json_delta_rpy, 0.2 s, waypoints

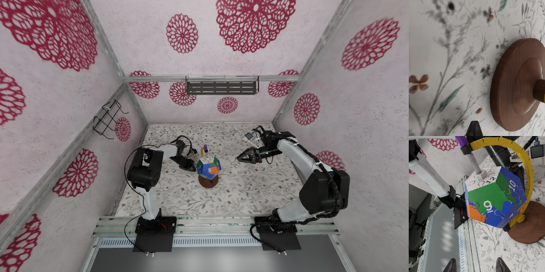R 254 -121 244, -13 94 -31, 66 -15 -73, 36. L 296 125 23, -17 -62 -76, -45 -64 62, 0. Camera -56 59 799, 64 0 -77, 0 -100 0

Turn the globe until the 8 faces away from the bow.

{"right": {"rotation": {"roll": 0.0, "pitch": 0.1, "yaw": 0.0}, "grip": 0.38}, "left": {"position": {"x": -13.3, "y": -1.5, "z": -6.9}, "rotation": {"roll": -0.1, "pitch": 4.3, "yaw": -0.5}}}
